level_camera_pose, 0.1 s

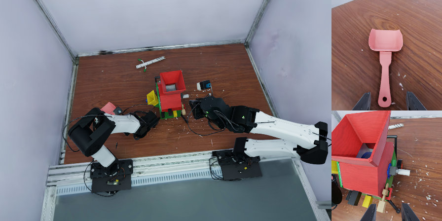R 109 706 407, -42 54 73, 91 21 36, 28. L -242 896 413, -63 53 57, 66 -4 75, 41. Camera 936, -2 89 46, 100 2 0
R527676352458554573591521536028 L439724353437553557566496575041

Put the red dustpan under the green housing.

L437725354435550557566500575041
